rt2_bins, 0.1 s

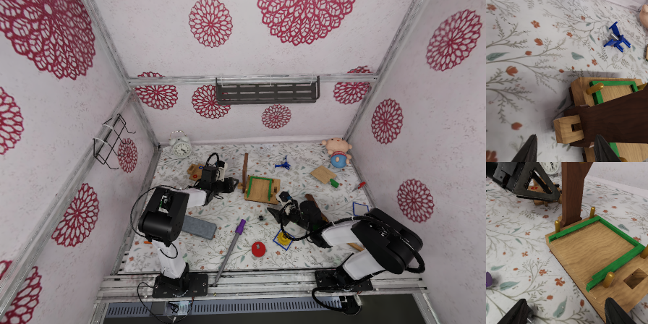R 285 -74 94, 66 66 -34, 71 -71 0, 60. L 422 108 79, 58 -60 -55, -37 -80 47, 46. Camera -133 65 891, 64 -1 -77, -3 -100 -1

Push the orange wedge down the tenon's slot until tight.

0 128 128 128 128 128 128 97 123 137 129 131 134 140 135
